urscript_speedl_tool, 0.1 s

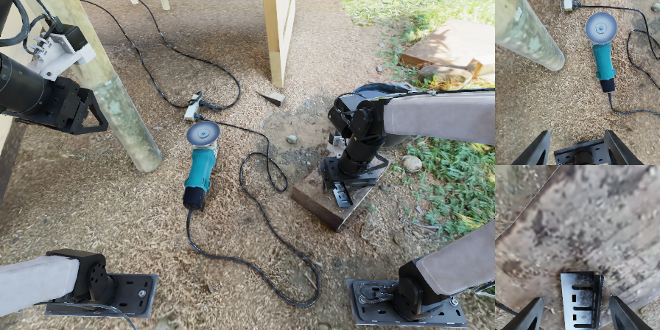R 224 518 323, -1 100 2, 100 1 7, 68. L -273 266 300, 13 89 43, 96 0 -28, 56. Camera 600, -1 79 61, 100 2 0

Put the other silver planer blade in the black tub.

speedl(in_tool([0.003, -0.001, -0.004, -0.02, 0.01, -0.02]), a=5) # right
rq_move(67) # right
speedl(in_tool([0.000, 0.000, 0.000, 0.00, 0.00, 0.00]), a=5) # left
rq_move(100) # left
